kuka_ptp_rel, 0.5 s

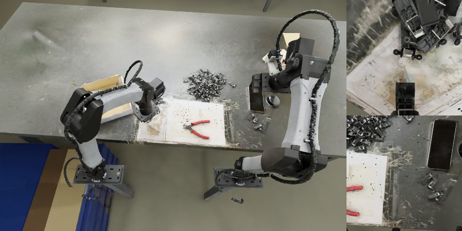R joints -12 78 98 -84 -6 -12, 276 -353 308, 45 2 -89, 2 -100 -1, 93. L joints -39 104 73 -60 0 -82, 251 108 68, 0 0 -100, 68 -73 0, 14. Camera -173 -4 872, 49 -1 -87, 2 -100 2

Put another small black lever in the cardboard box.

L: PTP_REL {A1 3.65, A2 -2.11, A3 0.55, A4 -2.45, A5 -0.20, A6 0.42}
L: GRIP(0.0)
